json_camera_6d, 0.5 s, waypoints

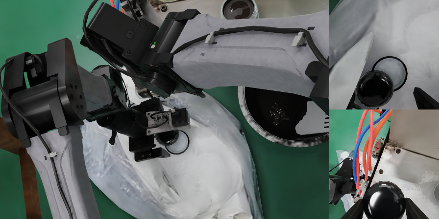R -9 -101 722, -3 -27 96, 89 -45 -10, 59. L -1 61 1032, 60 28 75, 4 93 -37, 87. Camera 1013, -25 -30 -92
{"right": {"position": [-0.009, -0.101, 0.722], "rotation": [-0.462, -0.850, -0.252, 0.886, -0.453, -0.098], "gripper": 0.059}, "left": {"position": [-0.001, 0.061, 1.032], "rotation": [0.799, -0.255, -0.544, 0.040, 0.926, -0.375], "gripper": 0.087}}

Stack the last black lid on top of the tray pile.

{"right": {"position": [-0.004, -0.090, 0.735], "rotation": [-0.468, -0.857, -0.216, 0.883, -0.462, -0.078], "gripper": 0.052}, "left": {"position": [0.002, 0.053, 1.045], "rotation": [0.806, -0.236, -0.543, 0.055, 0.943, -0.329], "gripper": 0.087}}
